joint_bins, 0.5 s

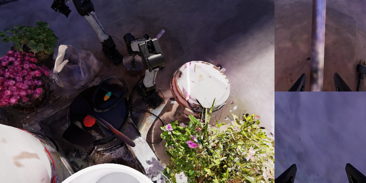R joints -75 124 113 -51 0 70, 134 -747 132, 12 -46 -88, -54 71 -45, 86. L joints -103 88 48 -29 46 57, -188 -38 91, -76 -8 -65, -15 99 6, 51. Camera 332 528 943, -28 -35 -89, -79 61 0

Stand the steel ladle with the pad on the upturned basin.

128 128 128 128 128 128 229 126 136 119 150 128 123 24
